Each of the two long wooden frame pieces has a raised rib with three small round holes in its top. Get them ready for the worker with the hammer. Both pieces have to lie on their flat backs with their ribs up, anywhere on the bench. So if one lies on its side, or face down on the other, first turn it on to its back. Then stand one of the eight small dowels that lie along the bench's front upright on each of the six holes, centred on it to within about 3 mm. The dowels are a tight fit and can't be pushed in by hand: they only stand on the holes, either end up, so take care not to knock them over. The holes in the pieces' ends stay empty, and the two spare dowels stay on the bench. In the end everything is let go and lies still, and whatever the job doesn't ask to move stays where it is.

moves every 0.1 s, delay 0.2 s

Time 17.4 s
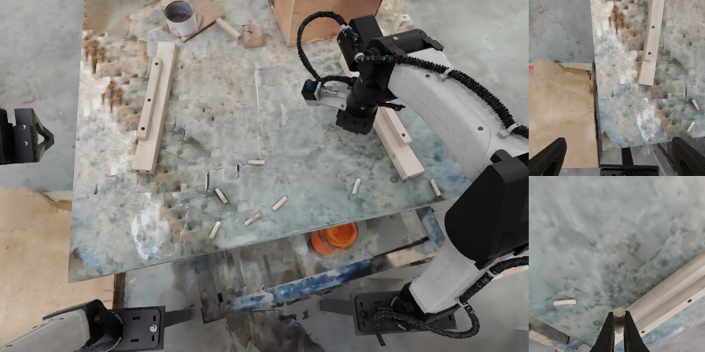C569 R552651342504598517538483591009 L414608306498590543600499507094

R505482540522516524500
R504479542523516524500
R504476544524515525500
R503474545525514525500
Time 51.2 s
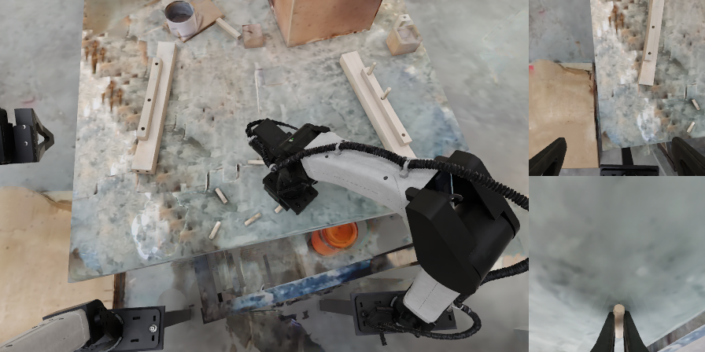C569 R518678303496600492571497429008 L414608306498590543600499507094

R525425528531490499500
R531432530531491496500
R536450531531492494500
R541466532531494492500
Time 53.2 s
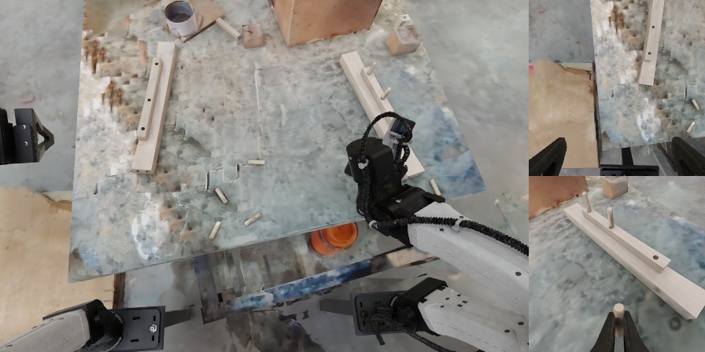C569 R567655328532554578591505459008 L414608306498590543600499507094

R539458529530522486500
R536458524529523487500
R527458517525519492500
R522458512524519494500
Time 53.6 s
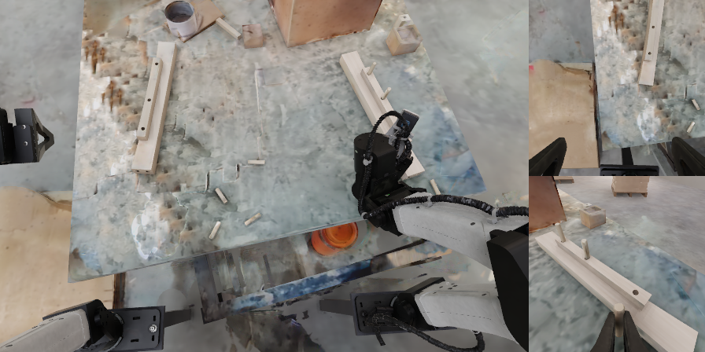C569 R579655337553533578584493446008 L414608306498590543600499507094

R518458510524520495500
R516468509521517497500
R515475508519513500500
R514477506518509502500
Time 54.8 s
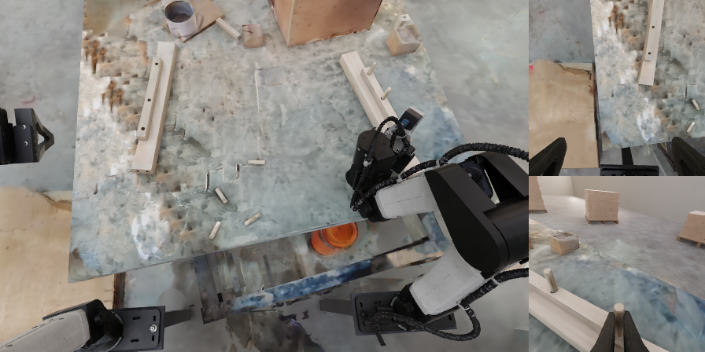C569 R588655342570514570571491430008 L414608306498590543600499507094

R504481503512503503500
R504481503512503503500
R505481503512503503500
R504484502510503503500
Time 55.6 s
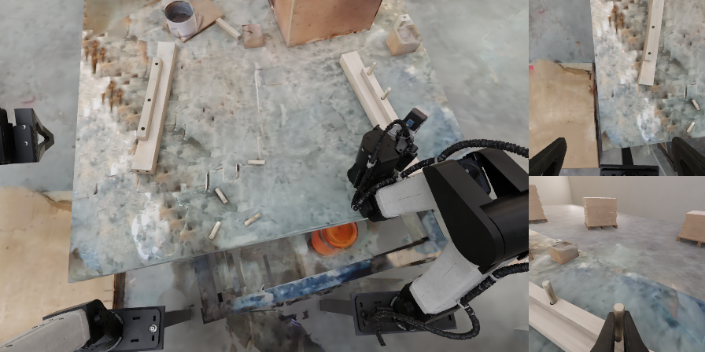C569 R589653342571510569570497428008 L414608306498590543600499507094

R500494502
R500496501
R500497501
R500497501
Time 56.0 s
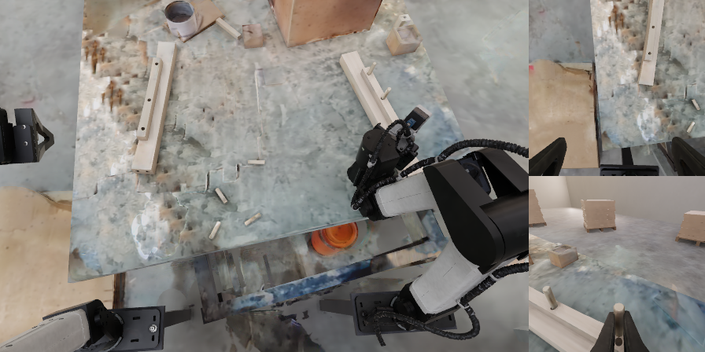C569 R589652342572509569569499428008 L414608306498590543600499507094

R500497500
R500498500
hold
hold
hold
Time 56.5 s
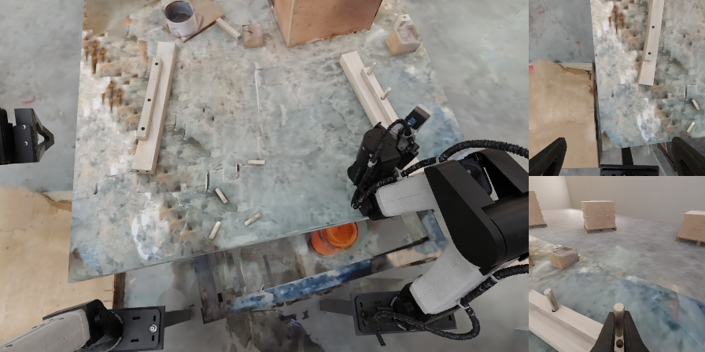C569 R589651343572508569569500428008 L414608306498590543600499507094

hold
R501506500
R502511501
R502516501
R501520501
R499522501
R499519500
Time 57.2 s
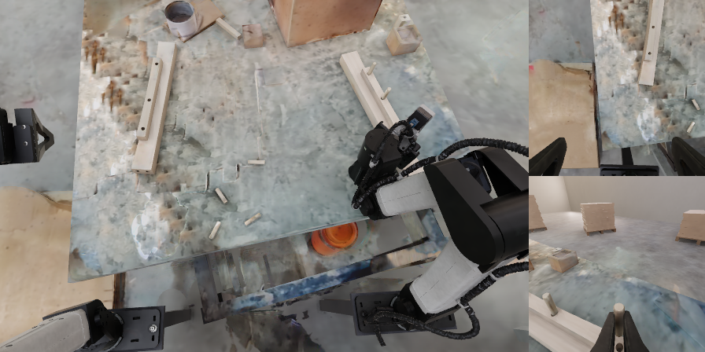C569 R590652343573507568568502427008 L414608306498590543600499507094

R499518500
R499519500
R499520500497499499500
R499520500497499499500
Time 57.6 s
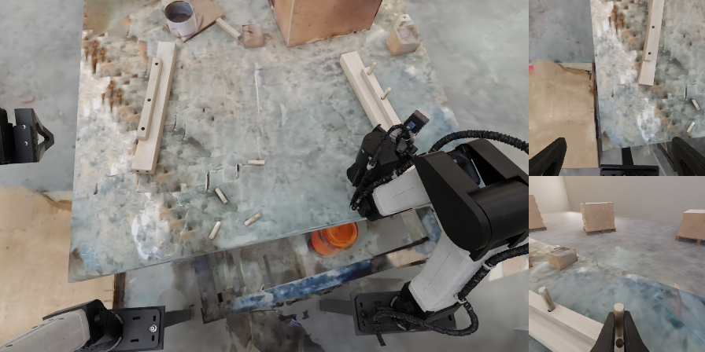C569 R590654343573507568568502427008 L414608306498590543600499507094

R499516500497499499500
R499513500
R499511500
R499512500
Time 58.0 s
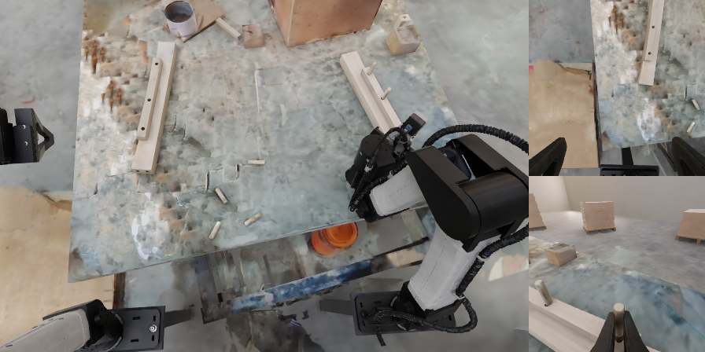C569 R590657343573508568568502427008 L414608306498590543600499507094

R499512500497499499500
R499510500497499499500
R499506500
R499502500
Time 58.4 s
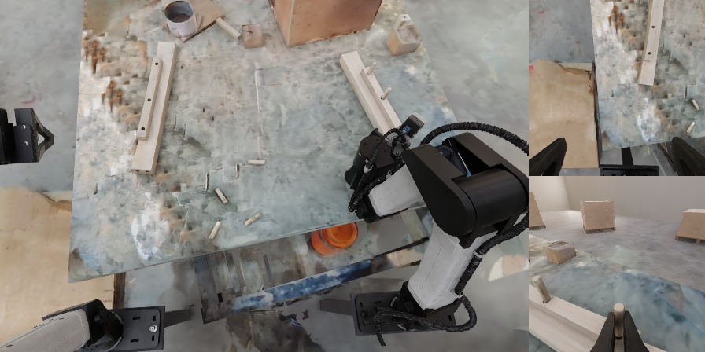C569 R590659343573508568568501427008 L414608306498590543600499507094

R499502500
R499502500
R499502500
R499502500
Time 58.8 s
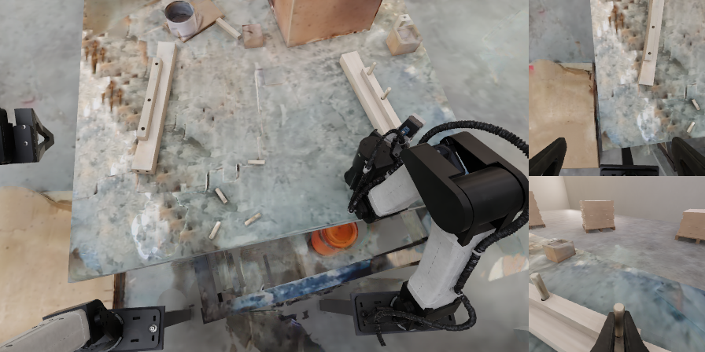C569 R590659343573508568568500427008 L414608306498590543600499507094

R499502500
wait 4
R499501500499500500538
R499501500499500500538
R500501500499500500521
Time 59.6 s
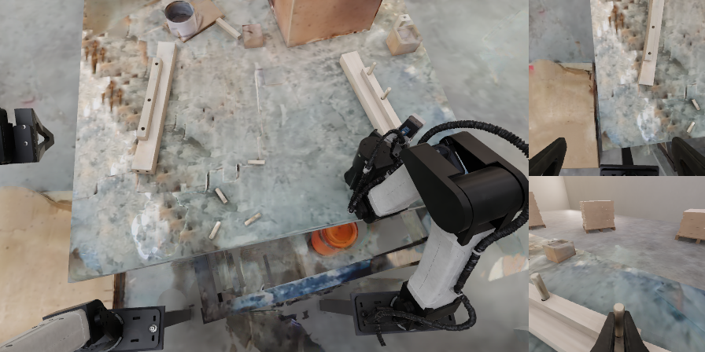C569 R590659343573508568568501427016 L414608306498590543600499507094

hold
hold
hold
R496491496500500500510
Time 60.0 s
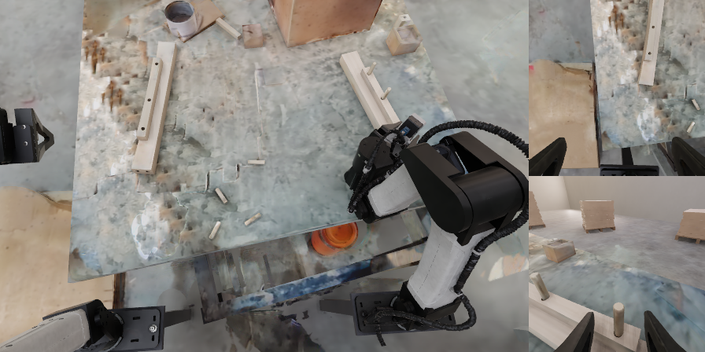C569 R590659343573508568568500427046 L414608306498590543600499507094

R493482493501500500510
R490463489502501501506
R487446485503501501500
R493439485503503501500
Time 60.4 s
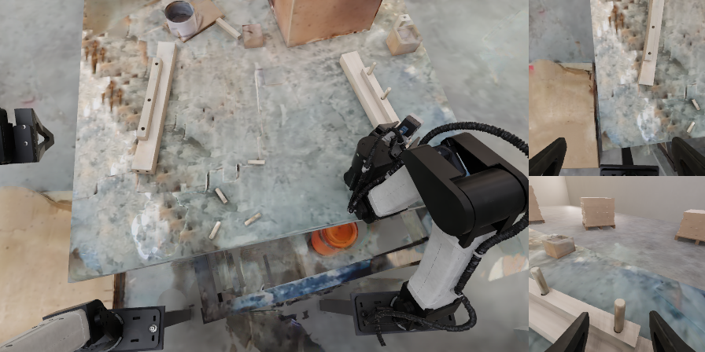C569 R589659342572510569569497428055 L414608306498590543600499507094

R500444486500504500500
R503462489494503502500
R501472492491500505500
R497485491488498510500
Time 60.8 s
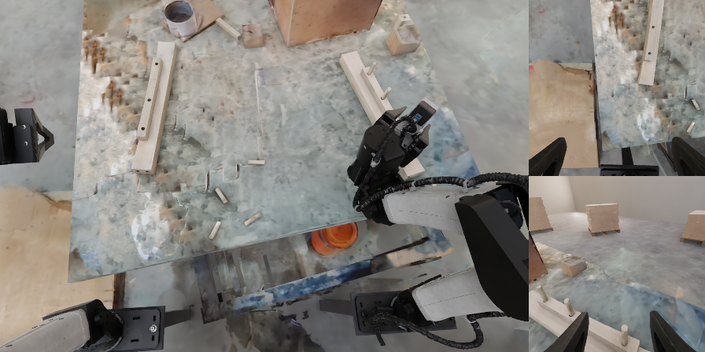C569 R585640340570508571571503429056 L414608306498590543600499507094

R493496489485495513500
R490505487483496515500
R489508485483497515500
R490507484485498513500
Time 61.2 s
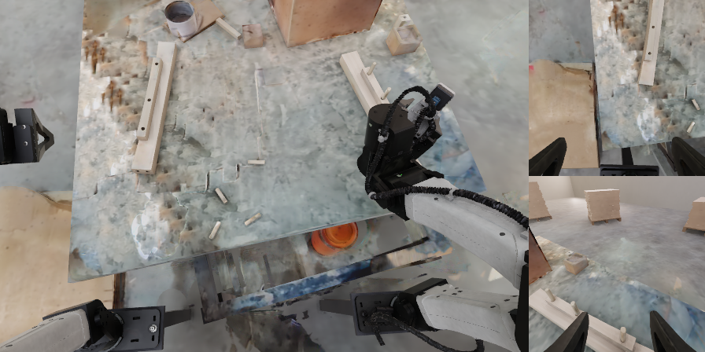C569 R585633339568518571571503430056 L414608306498590543600499507094

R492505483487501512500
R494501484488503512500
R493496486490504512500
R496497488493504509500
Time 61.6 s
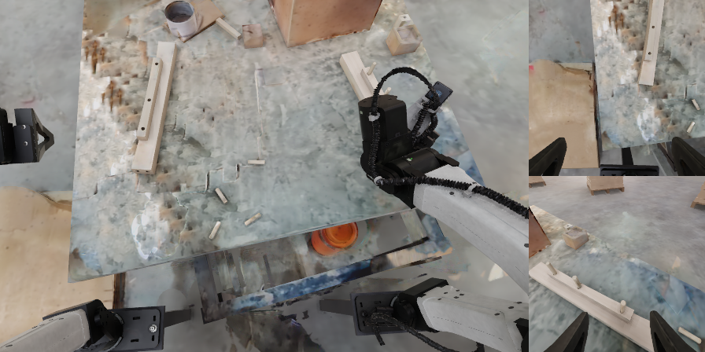C569 R581637336562540567573500432056 L414608306498590543600499507094

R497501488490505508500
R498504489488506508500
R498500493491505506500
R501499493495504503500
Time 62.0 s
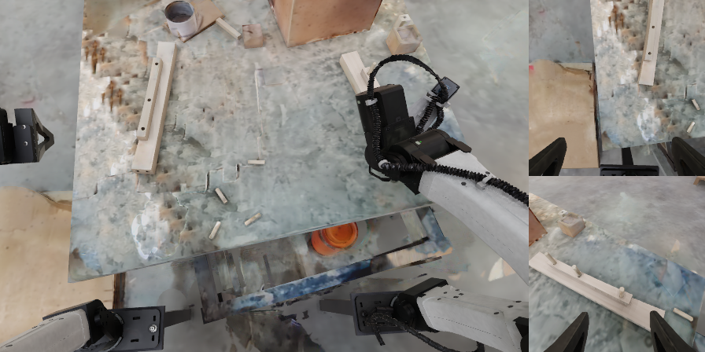C569 R580636334559552561571501430056 L414608306498590543600499507094

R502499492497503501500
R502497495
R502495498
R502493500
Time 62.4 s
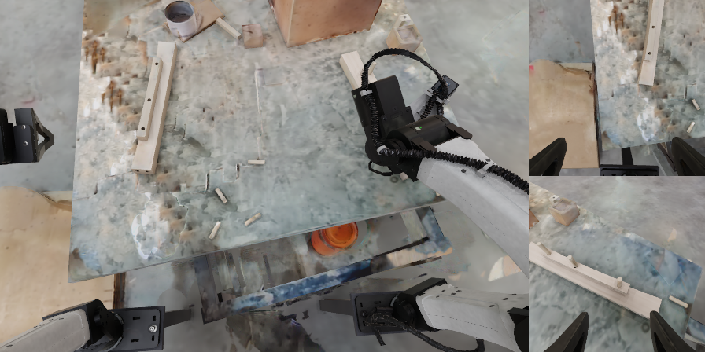C569 R579637333558559556569499428056 L414608306498590543600499507094

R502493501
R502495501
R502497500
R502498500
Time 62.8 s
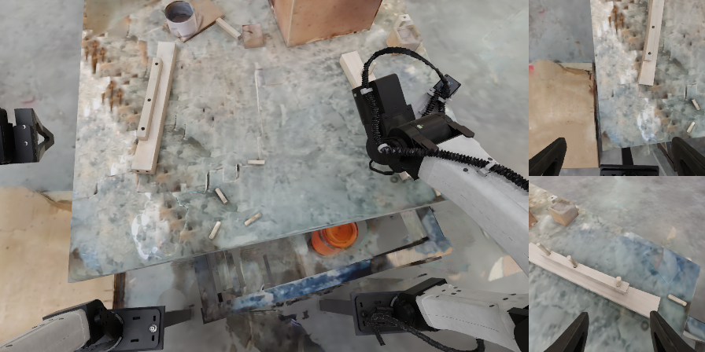C569 R579636332558560555568500427056 L414608306498590543600499507094

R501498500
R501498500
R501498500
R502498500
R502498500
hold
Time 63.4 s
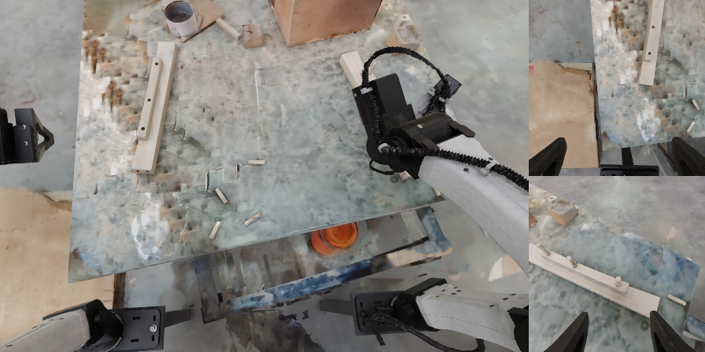C569 R579636332559560555568500427056 L414608306498590543600499507094

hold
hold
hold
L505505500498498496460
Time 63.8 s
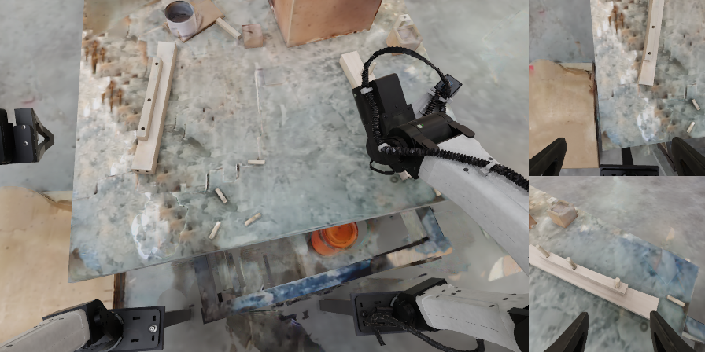C569 R579636332559559555568500427056 L414608306498590543600499507094

L511511500496497492460
L521520501493495489464
L531530501491495487483
L535533502491494487492
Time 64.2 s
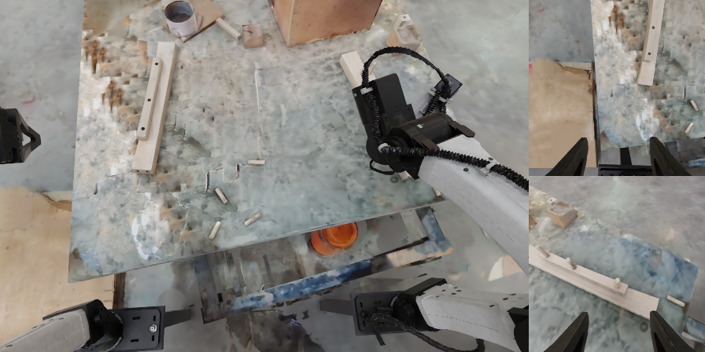C569 R579636332560559555568500427056 L415608306499591542600497509051

L535532503491493488500
L535529506493491489500
L536528508494491489500
L527523508495492491500
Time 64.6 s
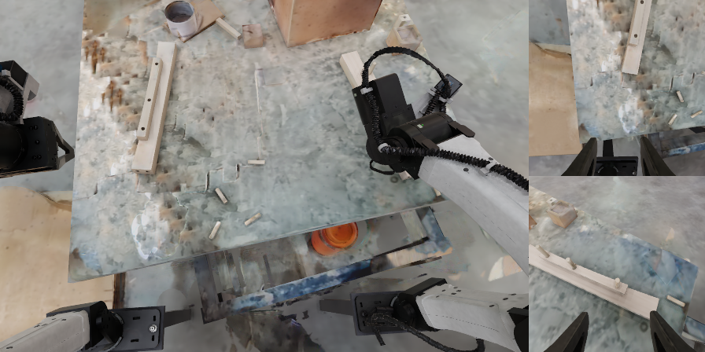C569 R579636332560559555568500427056 L424617305506594533599489511039

L527523508495491491500
L530525508494491492500
L537530506492491491500
L530525506493492493500
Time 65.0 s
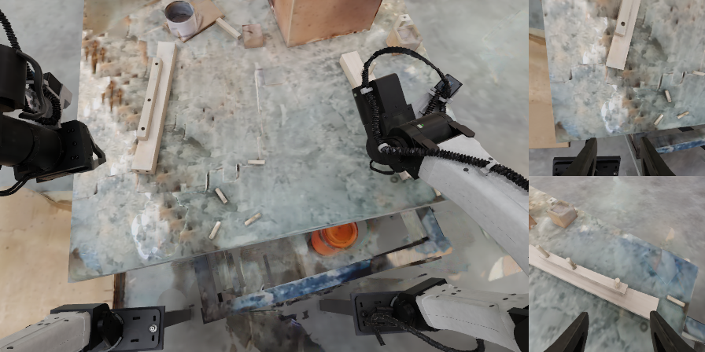C569 R579636332560559555568500427056 L433624306512595527597483518039

L528525506493491493500
L530526506492491494500
L536530505490491493500
L530526504491492494500
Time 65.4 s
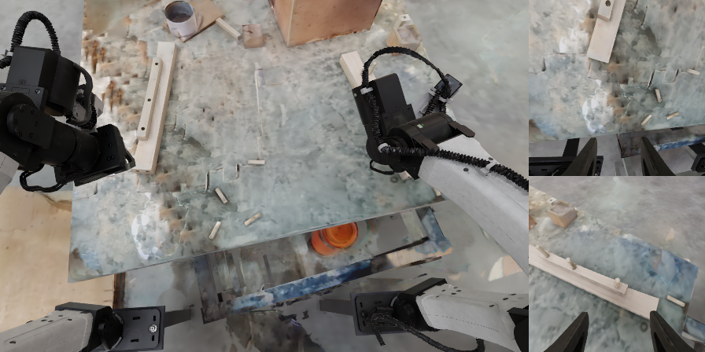C569 R579636332560559555568500427056 L444633307516597520595479525039

L529526504491491495500
L531526503491491496500
L536531502489491496500
L529527501491492496500
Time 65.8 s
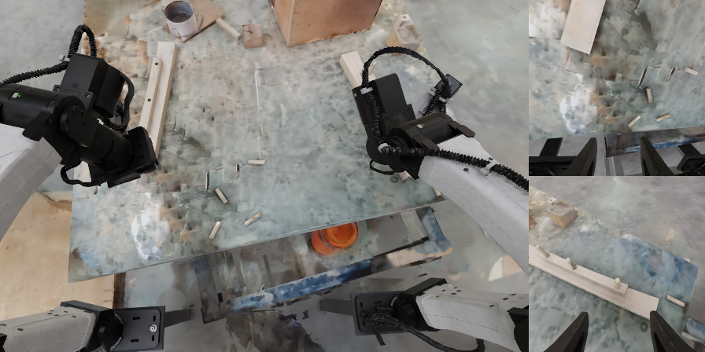C569 R579636332560559555568500427056 L453640308519597513592478532039

L528528501490491497500
L530528501490491498500
L536532500488491498500
L530526500490492498500
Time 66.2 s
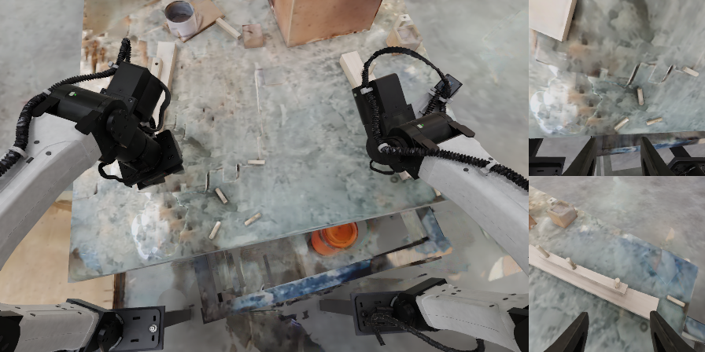C569 R579636332560559555568500427056 L462648309520598506590479538039

L528524502491491499500
L527522503491491499500
L529523503491492500500
L526520503492493499500
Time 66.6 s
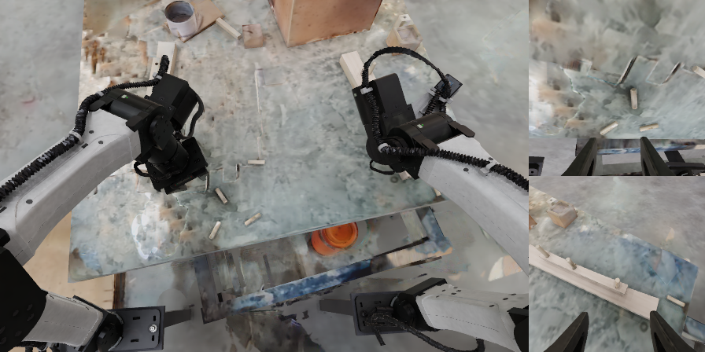C569 R579636332560559555568500427056 L471657308519598497588484545039

L519517502493493499500
L513514502494493500500
L510514501494494500500
L509513500495496500500
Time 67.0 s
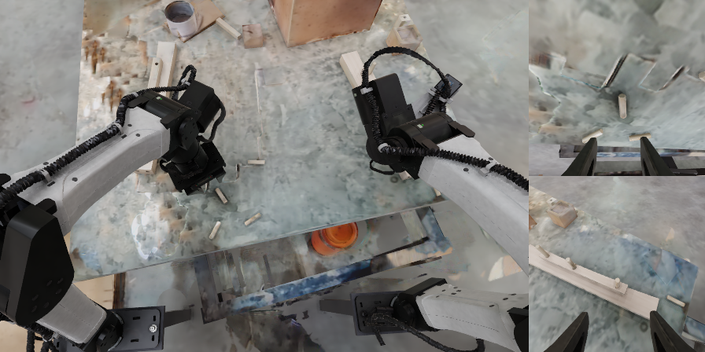C569 R579636332560559555568500427056 L477664309519598491585488551039

L509511500495497500500
L508510500496497500500
L508510499496497500500
L507510499495497501500
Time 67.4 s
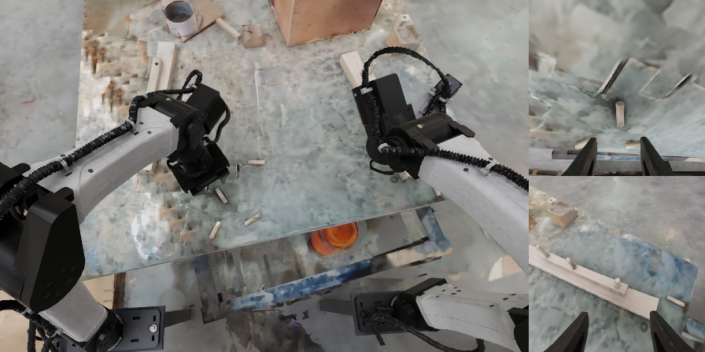C569 R579636332560559555568500427056 L479667310519598489584490554039

L507510498495498501500
L505507498496498500500
L504504497497499500500
L504502497497499500500
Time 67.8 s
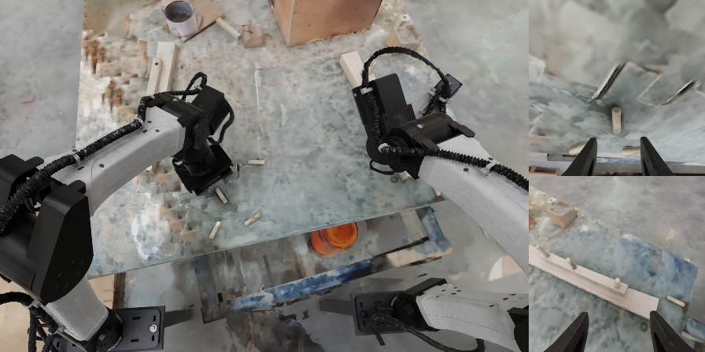C569 R579636332560559555568500427056 L480670310518598488583492556039

L503502497497499500500
L503502497497499500500
L502502497497499500500
L501502497
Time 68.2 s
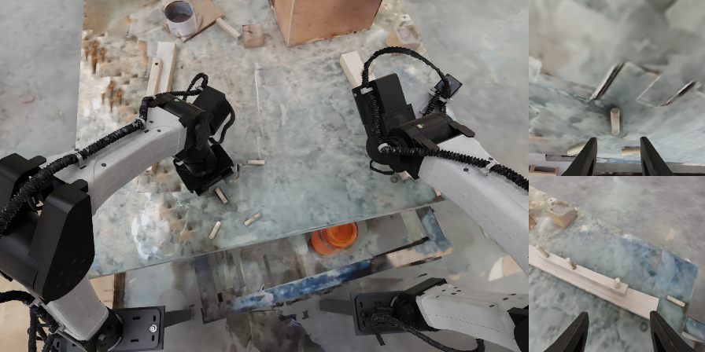C569 R579636332560559555568500427056 L480670310519597487582491556039

L500501497
L499500497
L499500497
L498500497
